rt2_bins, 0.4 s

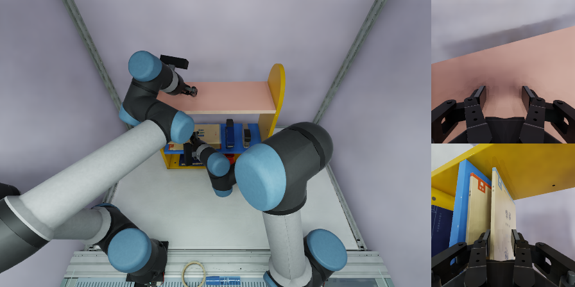R 464 158 205, 77 48 -42, 48 0 88, 29. L 519 153 438, 64 -23 -73, -34 -94 0, 50. Camera -133 32 898, 64 1 -77, 0 -100 -1

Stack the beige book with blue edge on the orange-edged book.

0 110 128 128 128 128 128 167 128 128 128 128 128 128 104
